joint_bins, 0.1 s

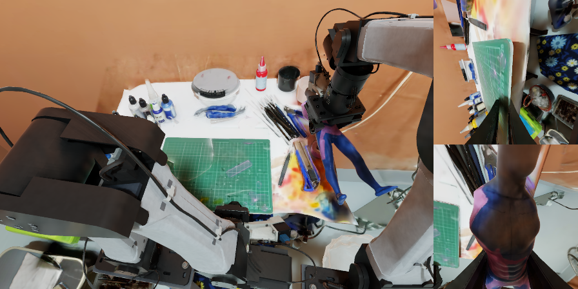R joints 9 104 76 -58 -1 -10, 338 -151 83, 7 3 -100, 33 -95 0, 55. L joints -90 93 25 -26 -54 -6, 136 41 15, 81 5 -59, -59 -5 -81, 15. Camera -79 -3 569, 57 17 -81, 17 -98 -9

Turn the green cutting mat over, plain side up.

128 128 128 128 128 128 83 128 128 127 129 128 129 0
